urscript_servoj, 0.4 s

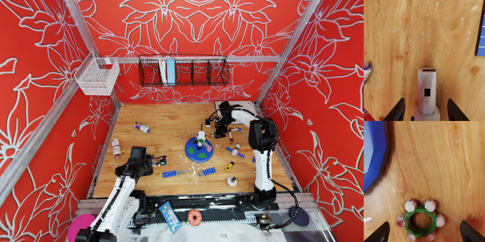R joints 13 129 102 -57 -14 -69, 438 -168 32, 5 26 -96, 99 -16 1, 89. L joints -7 43 24 -39 4 74, 203 261 76, 53 -15 -84, -85 -16 -51, 53. Camera -148 96 863, 64 -2 -77, -3 -100 1
servoj([0.2205, 2.2573, 1.7869, -0.9959, -0.2395, -1.1974]) # right
rq_move(13) # right
servoj([-0.1297, 0.7424, 0.4144, -0.6722, 0.0690, 1.2898]) # left
rq_move(110) # left

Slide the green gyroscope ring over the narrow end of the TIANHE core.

servoj([0.2268, 2.2729, 1.7531, -0.9618, -0.2433, -1.1901]) # right
rq_move(11) # right
rq_move(107) # left
